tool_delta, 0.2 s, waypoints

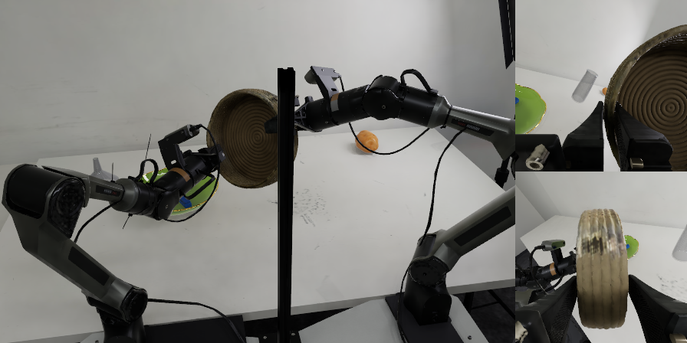R 39 399 878, -77 44 46, 61 29 74, 65. L -105 488 943, 46 -1 89, 76 -52 -40, 10. Camera 747, -1 50 87, 100 2 0

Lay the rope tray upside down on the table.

R497501506500499500492 L500500500500500500490
